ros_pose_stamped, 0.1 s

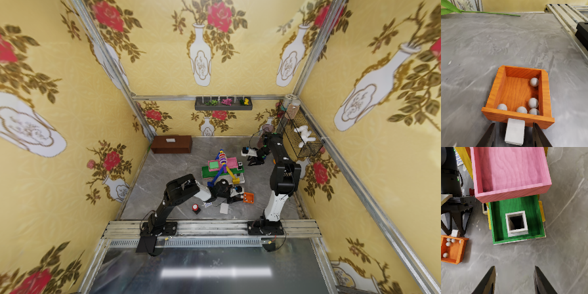R 344 -240 179, -3 54 -84, 100 -2 -5, 40. L 178 -183 18, -2 -90 -43, -100 2 1, 36. Camera -134 -53 893, 65 0 -76, 0 -100 -1
right_pose: {position: {x: 0.3438, y: -0.2396, z: 0.1788}, orientation: {x: -0.688, y: -0.668, z: -0.184, w: 0.214}}
right_gripper: {position: 0.0400}
left_pose: {position: {x: 0.1784, y: -0.1830, z: 0.0183}, orientation: {x: 0.591, y: -0.603, z: 0.373, w: 0.384}}
left_gripper: {position: 0.0362}

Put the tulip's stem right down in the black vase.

right_pose: {position: {x: 0.3416, y: -0.2715, z: 0.1767}, orientation: {x: -0.763, y: -0.601, z: -0.186, w: 0.147}}
right_gripper: {position: 0.0397}
left_pose: {position: {x: 0.1784, y: -0.1830, z: 0.0183}, orientation: {x: 0.591, y: -0.603, z: 0.373, w: 0.385}}
left_gripper: {position: 0.0357}
